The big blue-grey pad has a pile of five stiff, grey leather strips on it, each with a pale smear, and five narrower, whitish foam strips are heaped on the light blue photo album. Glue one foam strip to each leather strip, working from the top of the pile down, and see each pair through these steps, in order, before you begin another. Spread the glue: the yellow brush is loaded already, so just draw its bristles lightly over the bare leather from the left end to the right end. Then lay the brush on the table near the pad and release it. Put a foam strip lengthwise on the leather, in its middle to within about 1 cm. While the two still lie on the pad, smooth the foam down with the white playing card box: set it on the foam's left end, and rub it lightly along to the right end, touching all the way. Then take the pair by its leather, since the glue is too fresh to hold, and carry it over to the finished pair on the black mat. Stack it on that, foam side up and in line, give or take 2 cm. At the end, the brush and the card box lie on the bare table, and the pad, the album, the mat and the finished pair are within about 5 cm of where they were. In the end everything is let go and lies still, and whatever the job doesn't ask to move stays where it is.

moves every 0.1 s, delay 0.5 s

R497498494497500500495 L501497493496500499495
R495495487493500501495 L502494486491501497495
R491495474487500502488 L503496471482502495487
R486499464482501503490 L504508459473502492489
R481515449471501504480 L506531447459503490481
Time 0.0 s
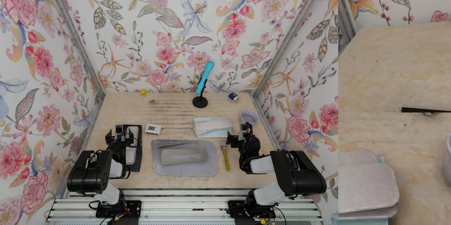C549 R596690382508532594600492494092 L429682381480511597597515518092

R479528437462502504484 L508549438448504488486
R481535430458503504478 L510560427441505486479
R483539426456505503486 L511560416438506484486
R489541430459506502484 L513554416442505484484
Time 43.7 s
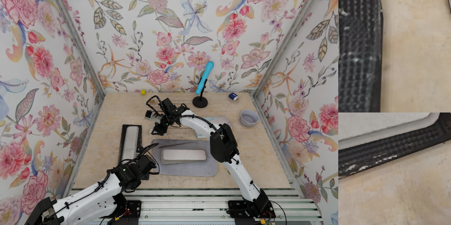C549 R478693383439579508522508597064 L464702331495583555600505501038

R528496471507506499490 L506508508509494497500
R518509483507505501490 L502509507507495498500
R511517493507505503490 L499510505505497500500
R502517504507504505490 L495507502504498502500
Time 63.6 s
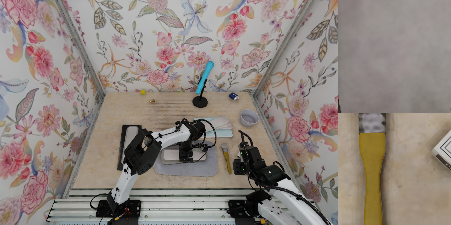C549 R585692335503585553600499496040 L516704353501600501501501400090

L499503499
hold
hold
hold
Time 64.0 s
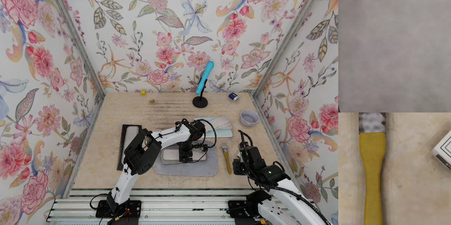C549 R585692335503585553600499496040 L516705353500600501501501400090

hold
hold
L500501500
hold
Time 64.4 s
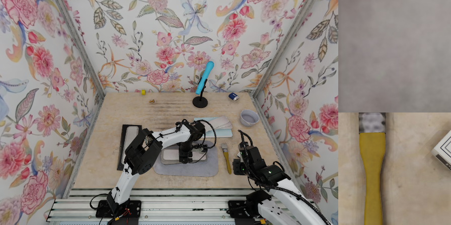C549 R585692335503585553600499496039 L516706353500600501501501400090

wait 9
L500500500499500500479
L500500500499500500479
L500500500500500499487
L500499500500500499495
L500500500500500499495
L500499500499500500495
L500499500499500500505
hold
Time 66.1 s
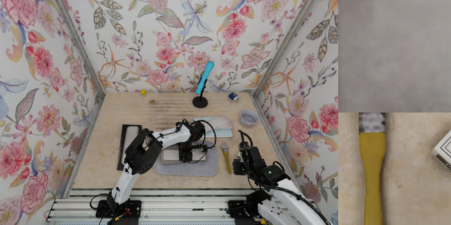C549 R585692335503585553600499496039 L516706353500600501501501400075

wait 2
L501491499
L501482499
L495466501500497499500
L489453504501495499500
L466454509501481499500
L446456516502467499500
L426466520503455498500
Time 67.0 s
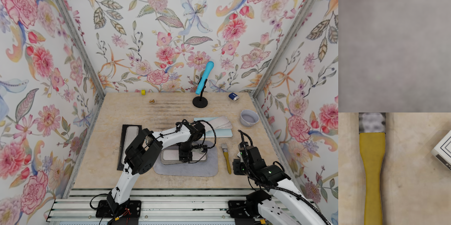C549 R585692335503585553600499496039 L516705353499600500501500400075

L417480520502450500500
L417491518502448500500
L422495521504448499500
L423496523505448499500
